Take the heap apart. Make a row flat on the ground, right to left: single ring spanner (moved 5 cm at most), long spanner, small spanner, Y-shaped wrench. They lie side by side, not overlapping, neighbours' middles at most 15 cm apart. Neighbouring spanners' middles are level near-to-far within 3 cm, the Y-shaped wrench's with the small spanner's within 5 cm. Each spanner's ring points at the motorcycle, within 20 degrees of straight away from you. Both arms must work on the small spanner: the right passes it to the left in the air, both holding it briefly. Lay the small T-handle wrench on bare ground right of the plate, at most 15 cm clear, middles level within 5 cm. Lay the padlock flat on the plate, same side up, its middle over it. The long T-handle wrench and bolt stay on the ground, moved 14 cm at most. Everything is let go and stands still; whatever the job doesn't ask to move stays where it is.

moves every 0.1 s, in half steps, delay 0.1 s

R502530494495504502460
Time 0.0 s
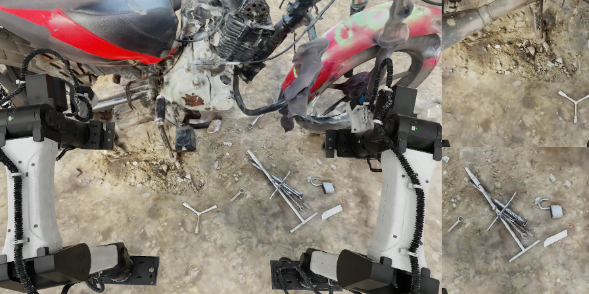C558 R583642341500589546600501497094 L421642346504588548600498496094

R504560489492508505460
R503560486492510505468
R502554488496512505489
R505548491501516504494
R506564489498518506500
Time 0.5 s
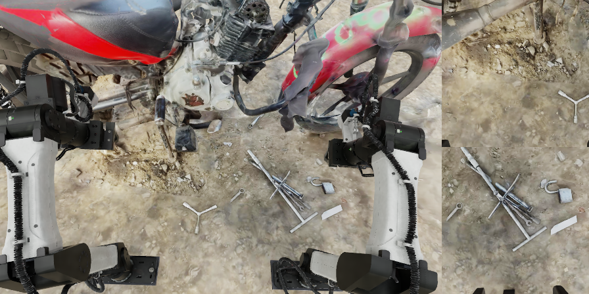C558 R583656338497593536600505494045 L421642346504588548600498496094

R507548494499516504500
R504550499499518504500
R503554503499518504500
R500572500493520506500
R500554500495518502500
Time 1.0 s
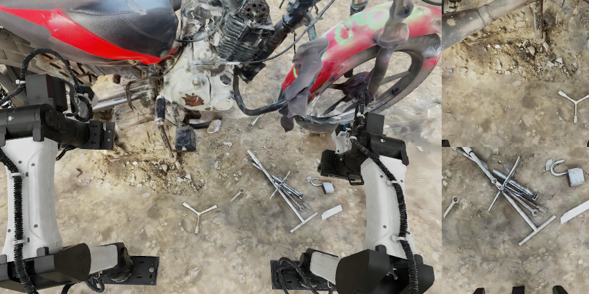C558 R582670336496596529599509486045 L421642346504588548600498496094

R497554508495518502500
R493562512492520504500
R487582512487520506500
R490570509489518507500
R489568513489518507500
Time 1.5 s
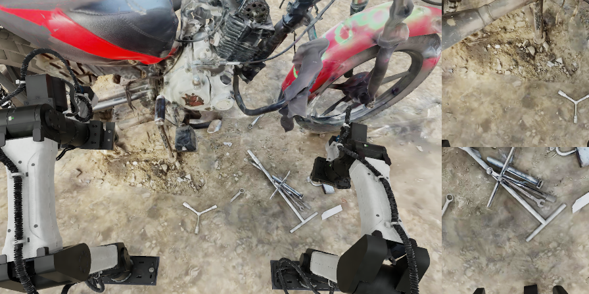C558 R581683336494597522596511475045 L421642346504588548600498496094

R486568516490518505500
R479582518485520507500
R481568512487516506500
R483566513487518506500
R482568515489520507500
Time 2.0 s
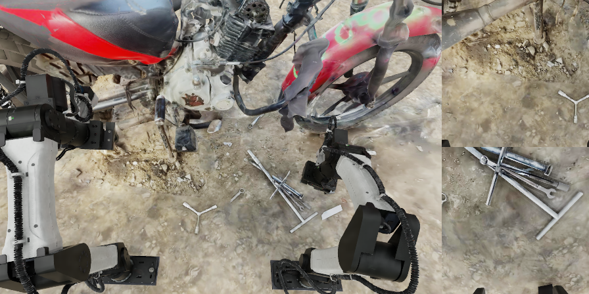C558 R578697338492599513593513465045 L421642346504588548600498496094

R476584514484520509500
R478570507486518508500
R477568511486518508500
R474570514488518510500
R469584516483520513500
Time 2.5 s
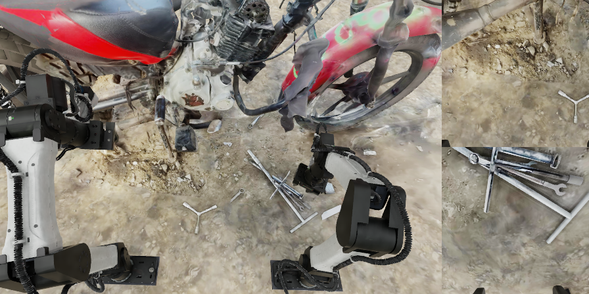C558 R575713342490599505588512454045 L421642346504588548600498496094

R471568509485516512500
R470560519488516510500
R465556532490514509500
R461568543488516510500
R466550541490512509500
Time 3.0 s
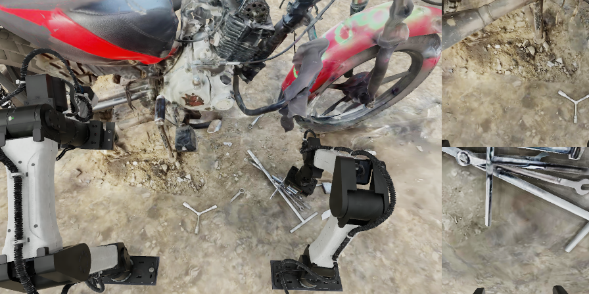C558 R571726344486599497584511446045 L421642346504588548600498496094

R470540542495512509500
R472530541495510507500
R473532539495510507500
R473530528493508506500
R477522517493506506500
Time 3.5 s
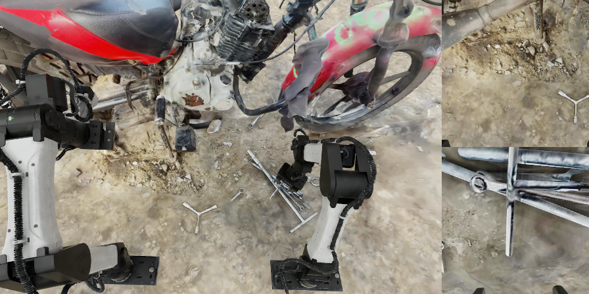C558 R567735352483598495580511441045 L421642346504588548600498496094

R481520512494506504500
R485518507494504504500
R485520505494504504500
R487514502494502504500
R487514502494502504500
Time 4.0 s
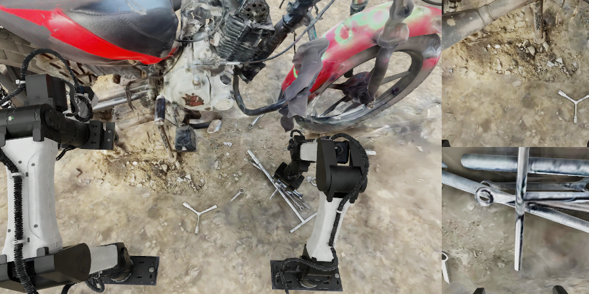C558 R566739354482598495579511439045 L421642346504588548600498496094

R487516502494500504500
R487520502494500504500
R487514500495500502500
R488508498
R488502498
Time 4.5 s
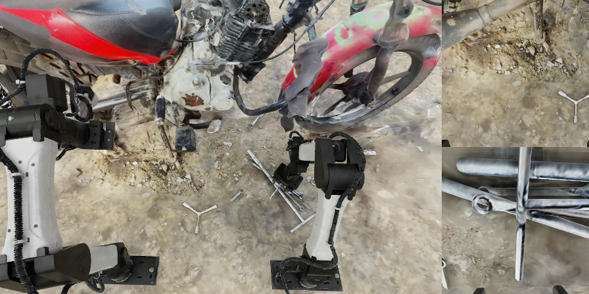C558 R565742355481598494579511439045 L421642346504588548600498496094

R491502497
R491502497495502502500
R489502494495502502500
R489502494495502502500
R489502494494500504500
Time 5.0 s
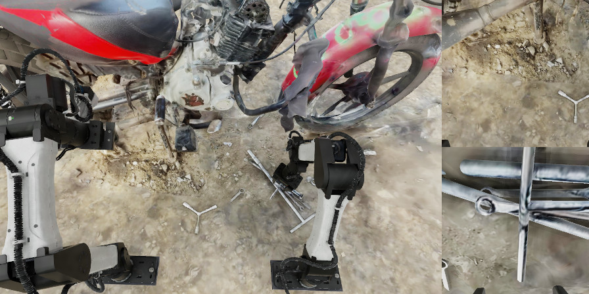C558 R565742356481598495578512439045 L421642346504588548600498496094

R490502492494500504500
R490502492494500504500
R490502492495500502500
R490502492495500502500
R490502492495500502500
R491502490492500504500
R491502490492500504500
R491502490492500504500
R496522494493502502500
R499540497493504502500
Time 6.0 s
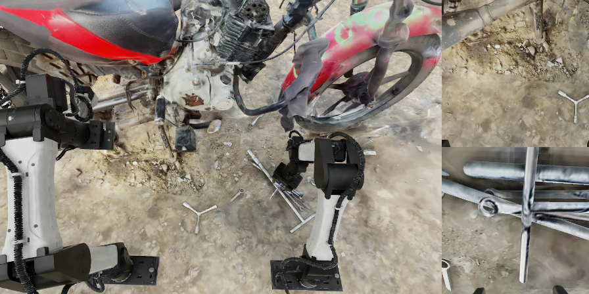C558 R565743356481598495578512439045 L421642346504588548600498496094

R499536497493504502500
R497536501
R499530508
R500530513
R499528508
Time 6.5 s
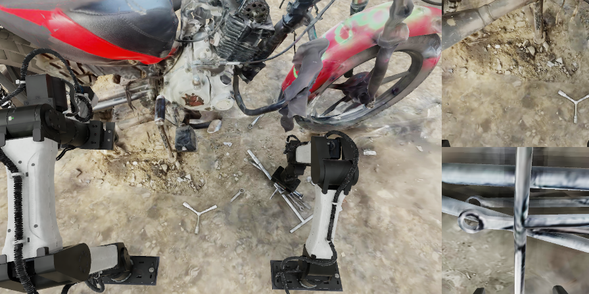C558 R565750355481598492578510438045 L421642346504588548600498496094

R500524506
R499514508
R500514506
R500516506
R499516504
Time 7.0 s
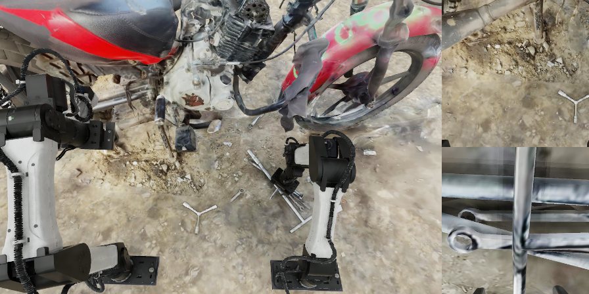C558 R565753355481598492578511438045 L421642346504588548600498496094

R499518504
R499518504
R499514504
R499510502
R499504502
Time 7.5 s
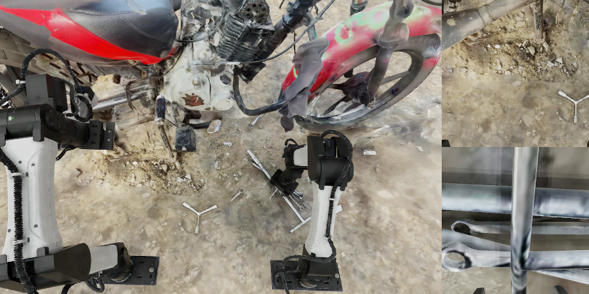C558 R565756355481598493578511438045 L421642346504588548600498496094

R499504502
hold
hold
hold
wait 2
R500500500499502502460
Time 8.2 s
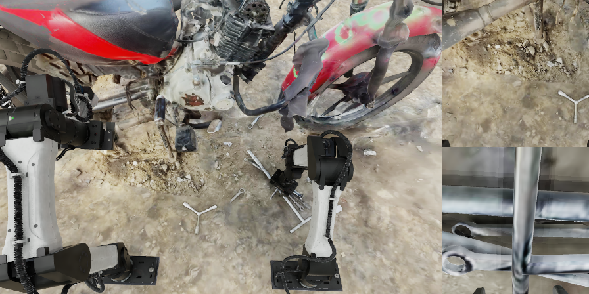C558 R565757355480598493577511438045 L421642346504588548600498496094

R500500500500502500460
R500500500500502500476
R500500500500500500492
R500500500500500500492
R500498500500500500492
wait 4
R500466500
R500434500
R525404490501496498492
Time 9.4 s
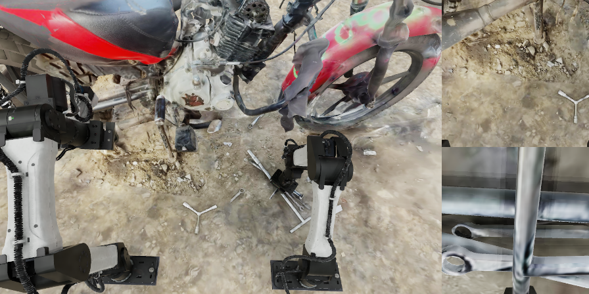C558 R564757355480598492577511437009 L421642346504588548600498496094

R550376480503492497492
R572396471505486493492
R592434453502484490492
R594472434497480490492
R570486436493480489492
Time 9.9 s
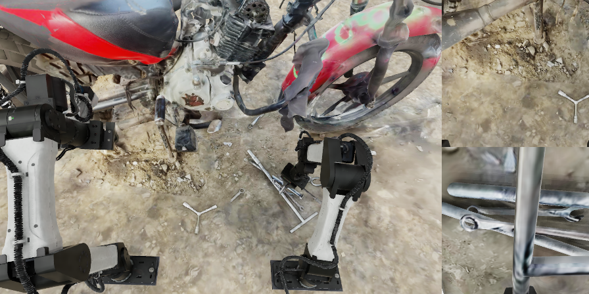C558 R575744354480598496579514440009 L421642346504588548600498496094

R570482447498478489493
R578474460503474486492
R590474458505474485492
R580474467505478485492
R581476466505478485492
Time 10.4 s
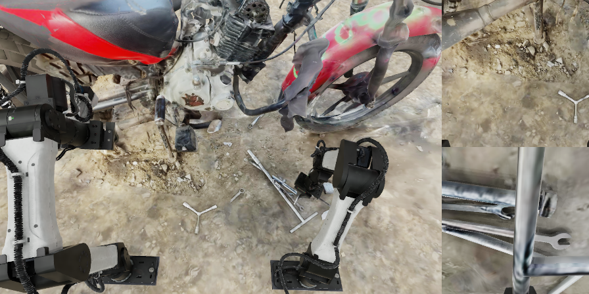C558 R588745345483598493584511446009 L421642346504588548600498496094

R582476468508474484492
R592476463508474484492
R581476472508478484492
R584476475509478482492
R584476473509474482492
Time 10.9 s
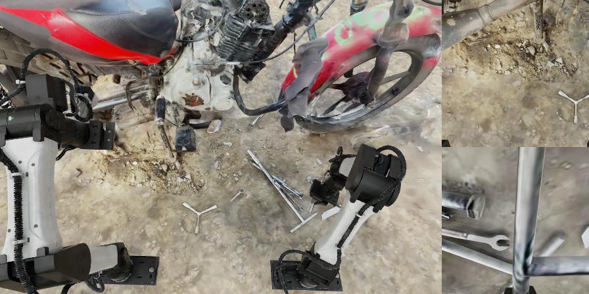C558 R600745339486599493588510453009 L421642346504588548600498496094

R595476469511474483492
R582476474509478482492
R584476473509478482492
R584476473507474481492
R595478469509474482492
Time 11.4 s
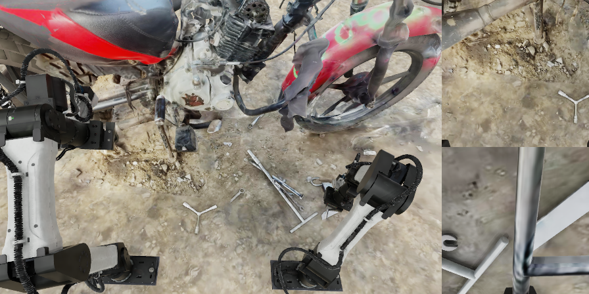C558 R613745333489599495592508461009 L421642346504588548600498496094

R584476475507478481492
R589478477507478481492
R593478479508474479492
R606478479508474479492
R593480483507480481492
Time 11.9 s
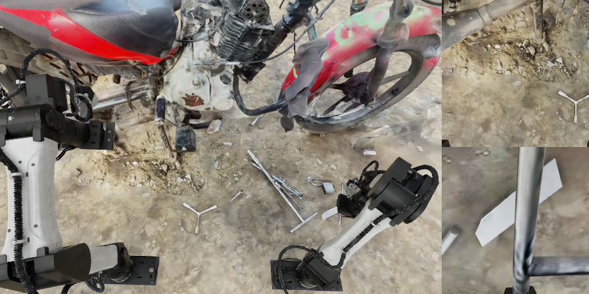C558 R627745326493600498595506471009 L421642346504588548600498496094

R592486480505478481492
R590496475504476482492
R587504472504476484492
R578524473501480485492
R561538484501484485492
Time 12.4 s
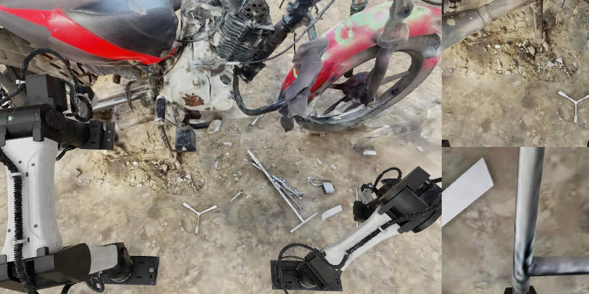C558 R640746321498600501598502478009 L421642346504588548600498496094

R542548496500486487492
R533546502502488488492
R533534503502492488492
R536524507503494486492
R538516507503496486492
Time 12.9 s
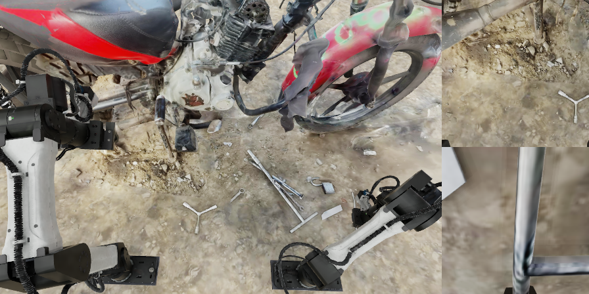C558 R641756320497600500599503483009 L421642346504588548600498496094

R537508505503498486492
R533506503502498488492
R529506502502498488492
R528508500502498490492
R526510499500498489492
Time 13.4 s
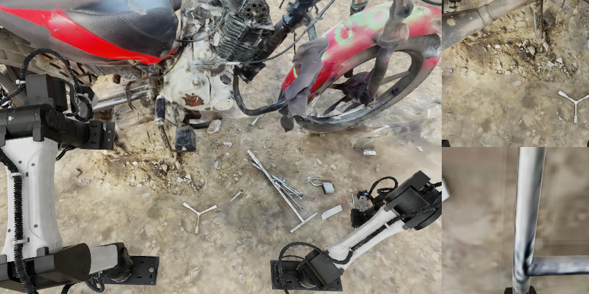C558 R642759321499600502599501484009 L421642346504588548600498496094

R526510499500498489492
R528508500500498489492
R528502500502498490492
R530496500502498490492
R528496500500498489492
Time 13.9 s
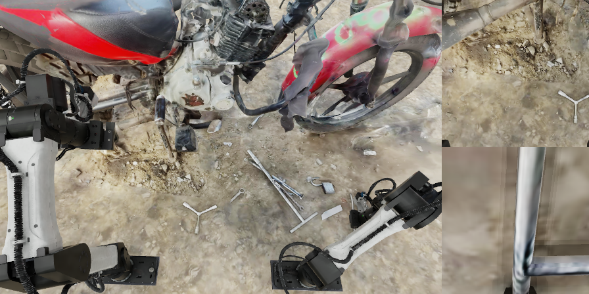C558 R642761321499600502599501484009 L421642346504588548600498496094

R528496500500498489492
R526496499499498491492
R526496499499498491492
R526496499499498491492
R522496497499498491492
R522496497499498491492
R522496497499498491492
R522496497499498491492
R522496497499498491492
R522496497499498491492
R522496497499498491492
R520496497499498491492
R518496498500498494492
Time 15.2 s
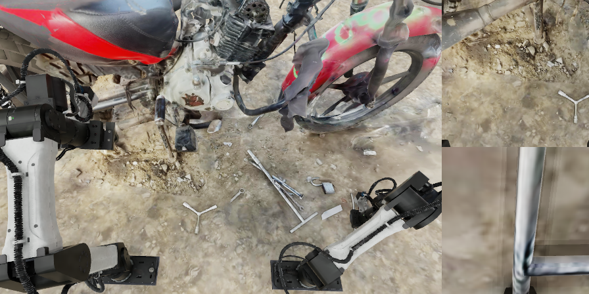C558 R644761321501600502599499484009 L421642346504588548600498496094

R511496498
R507498498
R506498500
R506496500
R504496501
